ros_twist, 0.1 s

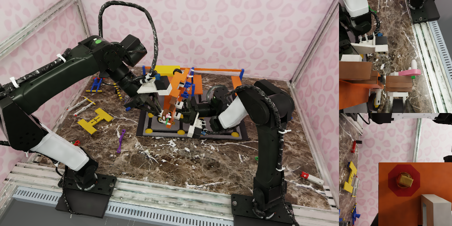R 241 37 178, -32 95 6, -10 -10 99, 31. L 153 71 276, -12 -66 -75, -98 19 -2, 17. Camera -278 -32 746, 67 10 -74, 15 -99 0

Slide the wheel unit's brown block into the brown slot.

right_twist: {linear: {x: 0.010, y: -0.007, z: 0.004}, angular: {x: 0.04, y: 0.00, z: -0.01}}
right_gripper: {position: 0.000}
left_twist: {linear: {x: 0.000, y: 0.000, z: 0.000}, angular: {x: 0.00, y: 0.00, z: 0.00}}
left_gripper: {position: 0.000}
